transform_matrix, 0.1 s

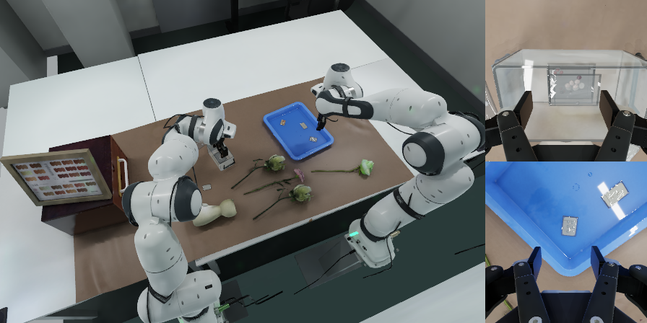R 514 -392 136, -1 -1 -100, 84 -54 -1, 58. L 586 111 57, -1 1 -100, -97 -22 1, 73. Camera -121 250 1150, 48 -18 -86, -35 -94 0
right matrix: 0.544 0.839 -0.013 0.514 0.839 -0.544 -0.005 -0.392 -0.012 -0.008 -1.000 0.136; gripper: 0.058
left matrix: 0.224 -0.975 -0.008 0.586 -0.975 -0.224 0.005 0.111 -0.007 0.007 -1.000 0.057; gripper: 0.073

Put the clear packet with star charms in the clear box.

right matrix: 0.545 0.839 -0.013 0.514 0.839 -0.545 -0.004 -0.392 -0.011 -0.009 -1.000 0.136
left matrix: 0.385 -0.923 -0.011 0.592 -0.923 -0.385 -0.004 0.117 -0.001 0.012 -1.000 0.117
